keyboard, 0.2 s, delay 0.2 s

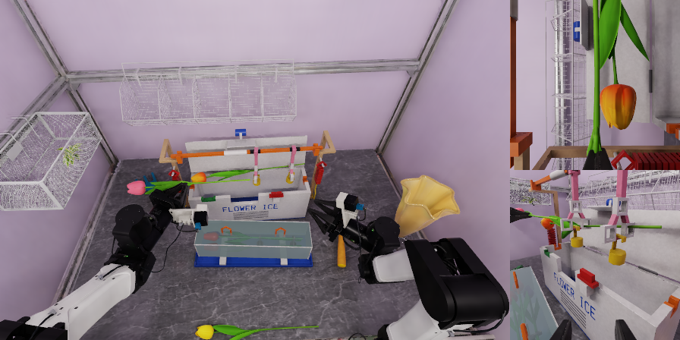R 166 622 415, -81 -9 58, 58 0 81, 35. L -201 560 443, 36 2 93, -1 100 -2, 2. Camera 809, -1 74 67, 100 1 0

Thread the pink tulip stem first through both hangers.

L> d1 f3 w2 x2
